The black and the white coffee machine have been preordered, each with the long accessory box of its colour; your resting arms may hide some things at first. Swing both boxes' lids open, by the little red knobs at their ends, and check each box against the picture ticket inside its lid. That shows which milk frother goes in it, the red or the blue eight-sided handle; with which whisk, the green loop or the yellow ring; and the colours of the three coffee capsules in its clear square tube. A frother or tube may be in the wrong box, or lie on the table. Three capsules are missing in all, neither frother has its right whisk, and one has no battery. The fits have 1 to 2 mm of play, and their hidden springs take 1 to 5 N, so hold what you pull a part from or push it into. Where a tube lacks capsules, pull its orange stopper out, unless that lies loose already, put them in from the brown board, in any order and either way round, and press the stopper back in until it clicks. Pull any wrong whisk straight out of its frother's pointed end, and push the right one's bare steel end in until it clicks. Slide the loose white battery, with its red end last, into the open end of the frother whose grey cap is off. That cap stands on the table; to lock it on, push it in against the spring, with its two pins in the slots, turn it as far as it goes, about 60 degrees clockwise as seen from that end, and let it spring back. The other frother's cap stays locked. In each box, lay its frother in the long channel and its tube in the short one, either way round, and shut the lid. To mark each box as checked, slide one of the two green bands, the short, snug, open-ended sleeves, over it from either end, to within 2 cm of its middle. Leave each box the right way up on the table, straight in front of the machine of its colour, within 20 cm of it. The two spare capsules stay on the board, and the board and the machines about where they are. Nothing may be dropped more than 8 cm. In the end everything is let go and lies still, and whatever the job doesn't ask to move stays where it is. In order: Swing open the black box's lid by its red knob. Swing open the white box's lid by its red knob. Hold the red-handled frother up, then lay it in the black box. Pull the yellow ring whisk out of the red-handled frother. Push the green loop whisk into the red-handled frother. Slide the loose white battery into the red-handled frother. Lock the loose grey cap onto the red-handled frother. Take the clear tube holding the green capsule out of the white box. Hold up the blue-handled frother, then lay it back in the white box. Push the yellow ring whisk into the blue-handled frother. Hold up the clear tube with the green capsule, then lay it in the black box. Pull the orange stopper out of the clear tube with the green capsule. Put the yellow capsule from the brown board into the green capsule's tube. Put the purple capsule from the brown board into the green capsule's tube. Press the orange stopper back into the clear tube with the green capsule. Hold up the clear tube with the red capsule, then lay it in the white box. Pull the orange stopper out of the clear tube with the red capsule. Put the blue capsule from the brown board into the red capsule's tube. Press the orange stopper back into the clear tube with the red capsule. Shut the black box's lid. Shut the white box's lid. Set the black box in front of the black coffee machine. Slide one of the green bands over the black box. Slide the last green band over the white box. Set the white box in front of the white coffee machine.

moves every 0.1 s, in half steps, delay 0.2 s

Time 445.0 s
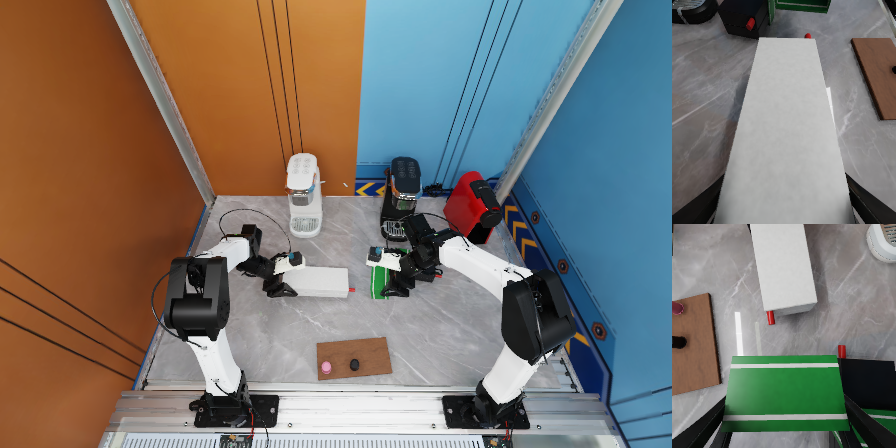C550 R532696358447584504513503599087 L470707363570572500503497400081

R482484525509500503490 L546438507505504467490
R486484525509500503490 L540438510505502467490
R488484524511500502490 L538438510505502467490
R490486524509500503490 L538438510507502466490
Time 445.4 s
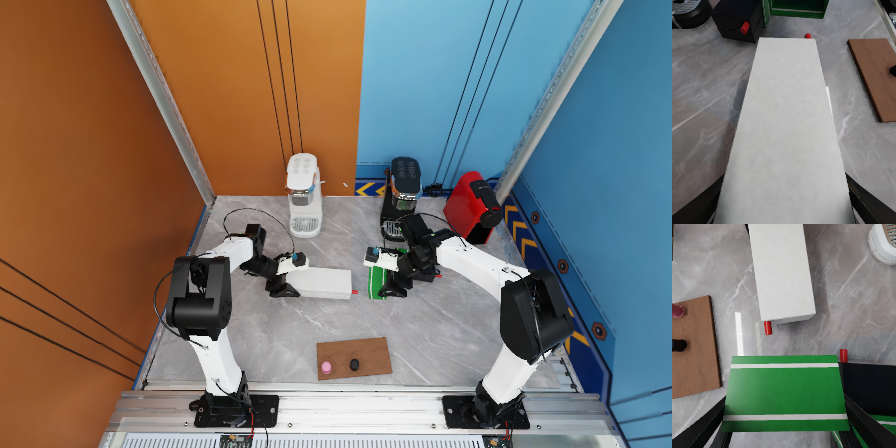C550 R530696358447585504513503599087 L472707362570572499501497400081

R490486524509498503490 L538438510507502466490
R491488520509498503490 L536440510507502466490
R494492513506498501490 L534444509505502471490
R499496504 L529452503504502473490
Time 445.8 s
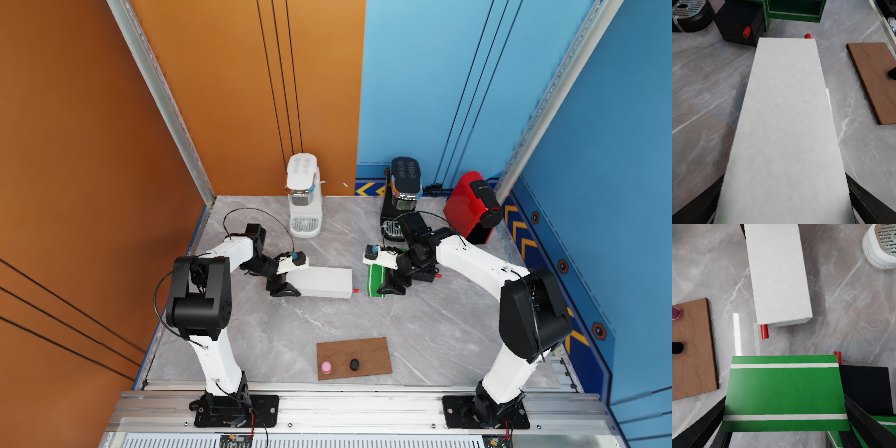C550 R529694361446584507513500599087 L473705363573569500501498400081

L524462498502502477490
L517472495501502482490
L513478494500502488490
L509482494501502492490
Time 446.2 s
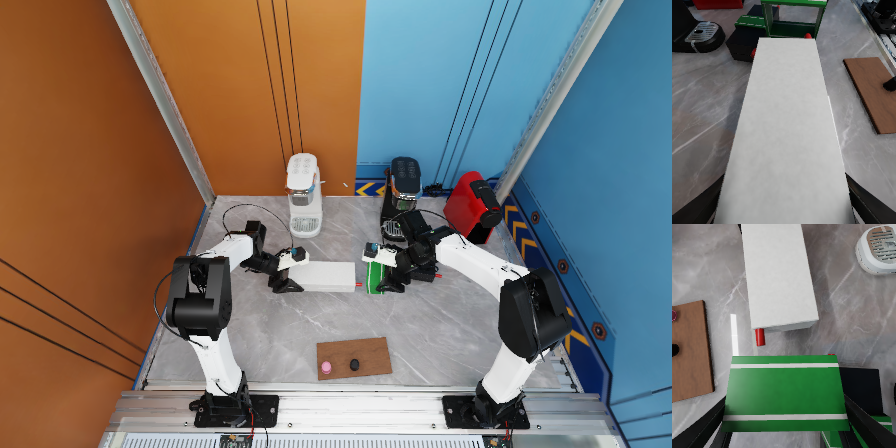C550 R529694361446584508513499599087 L476702364578563500500499400081

L506488497
L502492498
hold
hold
